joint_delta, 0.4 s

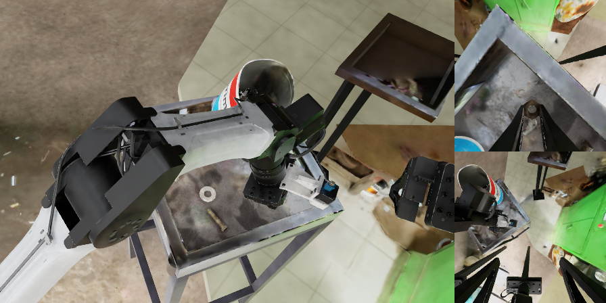R joints -12 76 97 -84 -7 -11, 272 -267 310, 48 2 -87, 1 -100 -2, 95. L joints -39 135 110 -50 15 58, 372 -131 28, 3 -36 -93, -98 16 -10, 26. Camera -3 -3 694, 56 -2 -83, 23 -96 18

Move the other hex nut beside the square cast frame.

L497508488549511493474
